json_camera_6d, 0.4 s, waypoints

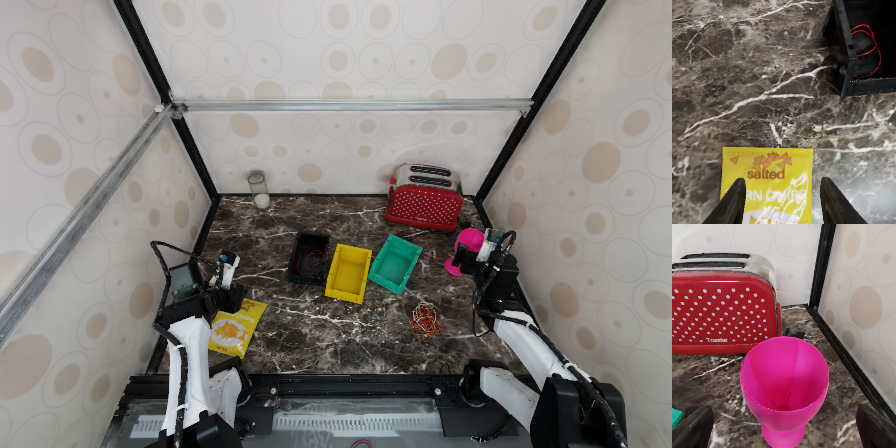R 418 75 826, 24 -51 82, 97 20 -16, 93. L -279 181 781, 16 -1 99, 97 19 -16, 51. Camera 866, 1 -64 -77
{"right": {"position": [0.418, 0.075, 0.826], "rotation": [0.078, -0.836, -0.544, 0.967, 0.195, -0.161], "gripper": 0.093}, "left": {"position": [-0.279, 0.181, 0.781], "rotation": [0.182, -0.982, -0.044, 0.969, 0.187, -0.159], "gripper": 0.051}}

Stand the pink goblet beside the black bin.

{"right": {"position": [0.434, 0.052, 0.900], "rotation": [0.081, -0.822, -0.563, 0.967, 0.202, -0.156], "gripper": 0.093}, "left": {"position": [-0.279, 0.181, 0.781], "rotation": [0.181, -0.982, -0.043, 0.970, 0.186, -0.158], "gripper": 0.050}}
